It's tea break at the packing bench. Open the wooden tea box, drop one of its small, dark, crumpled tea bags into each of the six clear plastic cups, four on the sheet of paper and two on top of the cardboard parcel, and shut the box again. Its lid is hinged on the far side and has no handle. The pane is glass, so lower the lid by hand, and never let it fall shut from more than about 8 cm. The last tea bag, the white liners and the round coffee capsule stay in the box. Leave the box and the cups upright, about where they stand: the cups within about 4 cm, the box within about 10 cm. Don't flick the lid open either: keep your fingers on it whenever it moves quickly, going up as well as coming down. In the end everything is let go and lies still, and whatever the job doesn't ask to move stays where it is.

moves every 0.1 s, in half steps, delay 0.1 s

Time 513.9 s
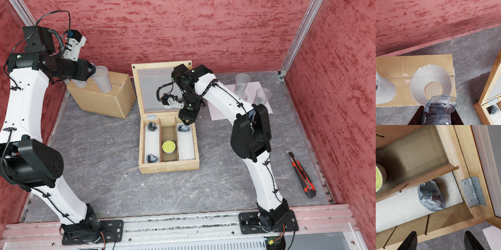C557 R498682377489599505528499596048 L412633398524567570596496471027

R516506475493494487500 L482450523522494503490
R516506473493494487500 L482450523522494503490
R516506473493494487500 L483450521522494503490
R516506473493494487500 L483452521520494503490
R516506473491494487500 L483452521520494503490
R516506473491494487500 L483452521520494503490
R514506475493494489500 L483452521520494503490
R511506481495496492500 L483454521520494503490
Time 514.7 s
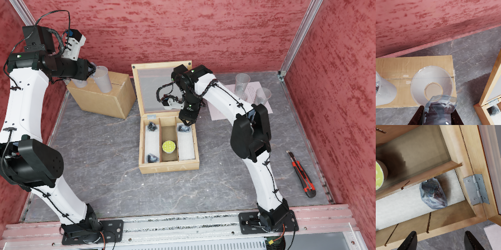C557 R499682376490599504528499596048 L412632399524567571596496471027

R511506483495496492500 L485458519518494503490
R511504483495496492500 L487466515516494501490
R511504483495496492500 L487466515514494501490
R511504483495496492500 L487466513514494501490
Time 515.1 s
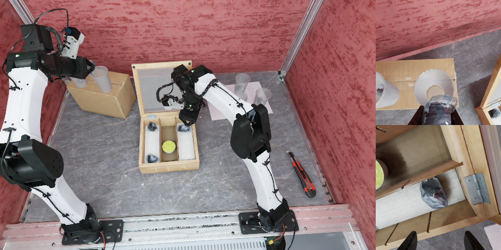C557 R499682376490599504528499596048 L411631399524566572596497472027

R511504483495496492500 L487468513514494503490
R509506483495496492500 L487468513514494503490
R509504485495496492500 L487468513514496503490
R505504488496496494500 L487468513514496503490
